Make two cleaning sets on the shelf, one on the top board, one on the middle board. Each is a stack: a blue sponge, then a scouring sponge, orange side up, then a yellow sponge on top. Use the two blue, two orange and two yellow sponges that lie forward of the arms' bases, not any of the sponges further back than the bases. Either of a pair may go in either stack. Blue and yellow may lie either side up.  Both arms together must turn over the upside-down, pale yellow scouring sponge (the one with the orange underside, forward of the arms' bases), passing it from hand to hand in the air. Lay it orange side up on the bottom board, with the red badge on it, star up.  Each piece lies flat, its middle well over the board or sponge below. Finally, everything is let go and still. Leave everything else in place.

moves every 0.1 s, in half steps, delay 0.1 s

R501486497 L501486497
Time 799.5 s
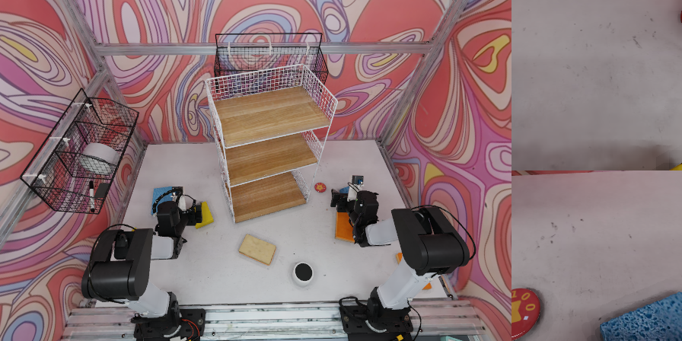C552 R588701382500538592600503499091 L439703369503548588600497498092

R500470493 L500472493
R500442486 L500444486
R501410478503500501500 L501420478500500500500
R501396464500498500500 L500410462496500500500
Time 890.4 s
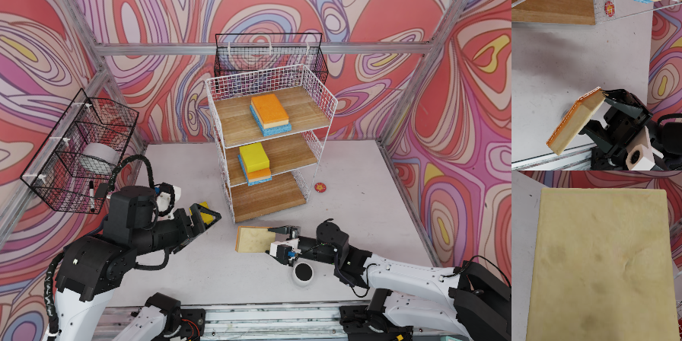C552 R508670319405518527512443581056 L476636313566559547562422511091

R500378486555478539490 L529462456459498453500
R501374483554480537490 L520462457460500452500
R501378483553482536490 L517462459462500453500
R500394488542486530490 L517468466470504462500
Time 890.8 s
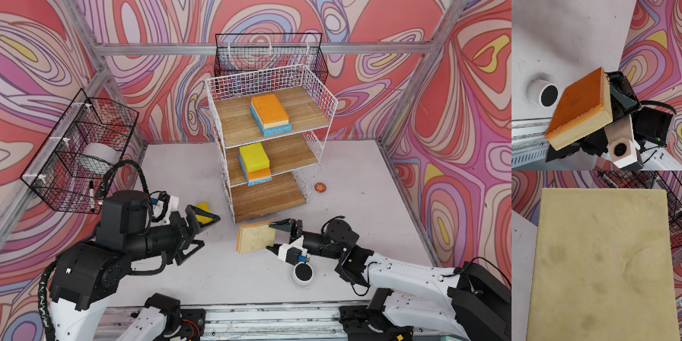C552 R508659317402500518512428569056 L477634308574552542544415528091

R500398493540488530490 L526474465470508462500
R501406494537490526490 L528478466469508461500
R502420496531492523490 L525482473472508466500
R503440498524496520490 L529490487476508473500
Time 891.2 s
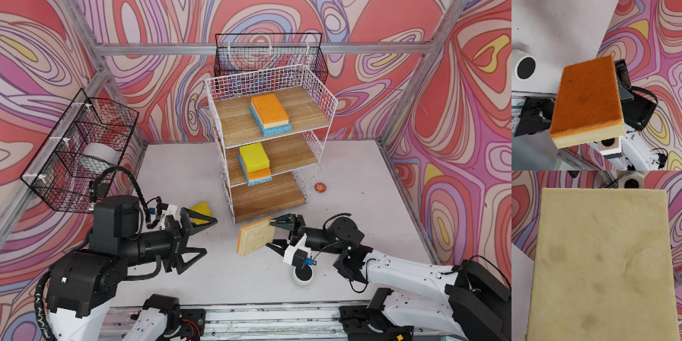C552 R507650315401489509514420558056 L479632303581545537530413539091

R504456500518498517490 L534494498480508479500
R505468504516500514490 L535496504485506483500
R506472506513502513490 L531490509492504486500
R506474506511504510490 L525490517496500490500
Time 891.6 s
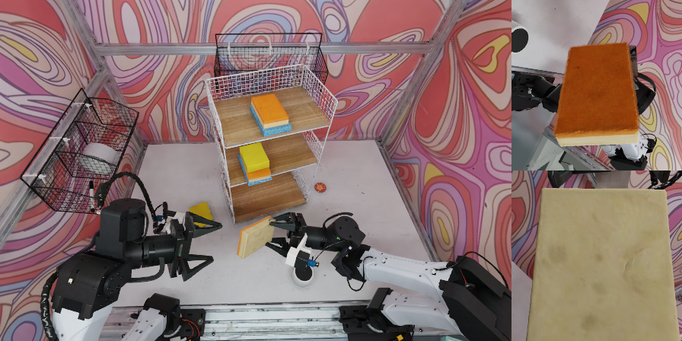C552 R507648314401484504516417553056 L483633301586541529524415547091

R508476505508504509490 L523492521497498492500
R508476505505504508490 L524494520499498494500
R508478505505504508490 L522492520
R508480505504504507490 L516490518
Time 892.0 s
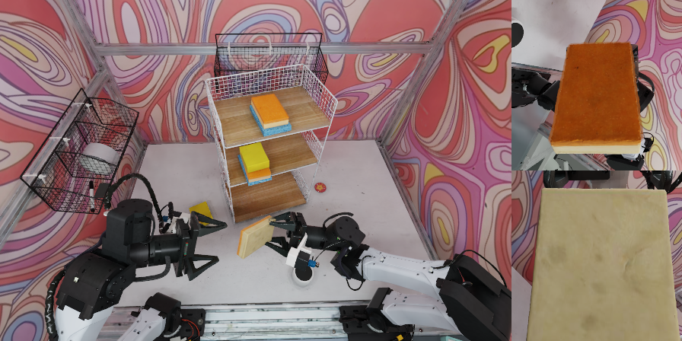C552 R507647314401483504516416552056 L485634301587541529523416549091

R506480506504504507490 L512488519
R506482506504504507490 L510488513
R506482506504504507490 L511490510
R506482506504504507490 L510490508
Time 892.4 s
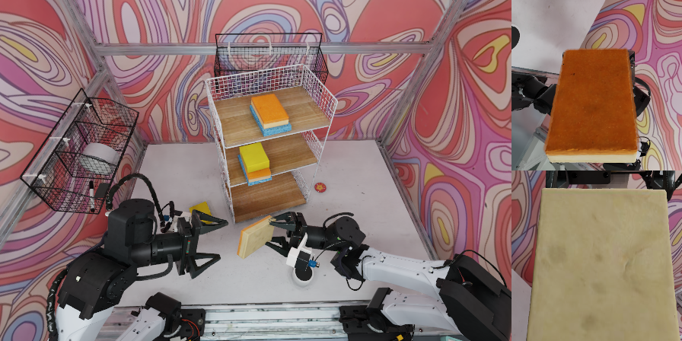C552 R507647314402483504517416551056 L485634303586540531522416549091

R506484506503504505490 L510490508
R506484506503504505490 L511490507
R506486506503504505490 L511490507
R506486506501504506490 L511490507
R506486506501504506490 L511490507
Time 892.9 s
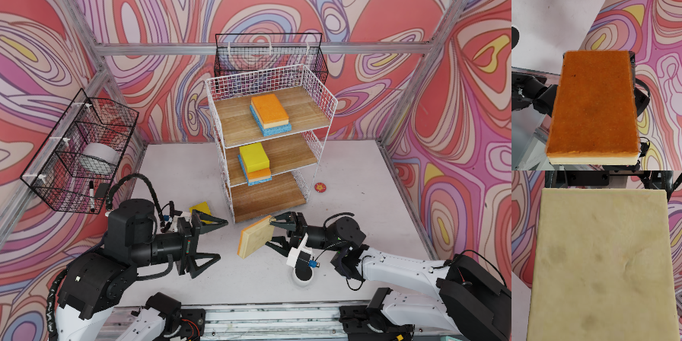C552 R507646314402482504517416551056 L485634303586540531522416549091

R504488507 L511490507
R504488507 L510490508
R505490508 L511490507
R504490507 L509492506
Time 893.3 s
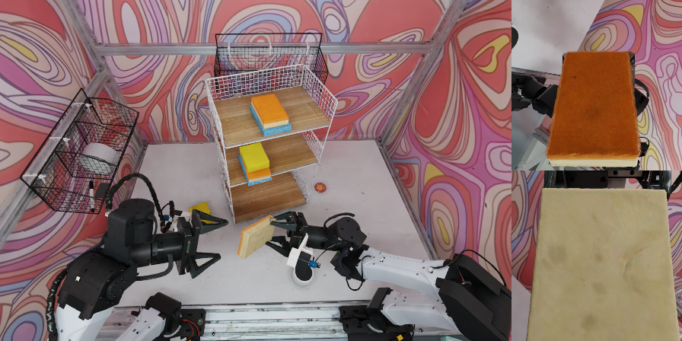C552 R507646313402481504518415550056 L485634303586540531521415549091

R504490507 L509494506
R504490507 L509494506
R504490507 L509494506
R504490507 L509494506
R504490507 L509494506
R503492505 L509494506
